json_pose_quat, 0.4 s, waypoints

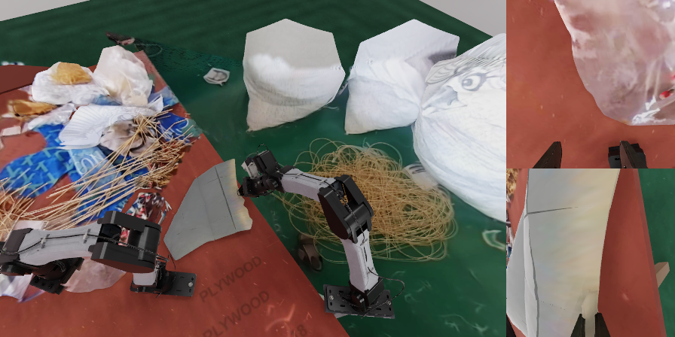R 334 98 50, 4 68 -74, 35 -70 -62, 9. L -26 540 139, -3 12 -99, 97 -23 -5, 49. Camera -147 28 940, 56 3 -83, 8 -100 2
{"right": {"position": [0.334, 0.098, 0.050], "rotation": [0.354, -0.918, -0.158, -0.082], "gripper": 0.009}, "left": {"position": [-0.026, 0.540, 0.139], "rotation": [0.054, -0.785, -0.617, -0.026], "gripper": 0.049}}

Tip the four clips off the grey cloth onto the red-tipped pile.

{"right": {"position": [0.328, 0.093, 0.044], "rotation": [0.360, -0.917, -0.157, -0.069], "gripper": 0.037}, "left": {"rotation": [0.053, -0.785, -0.616, -0.025], "gripper": 0.050}}
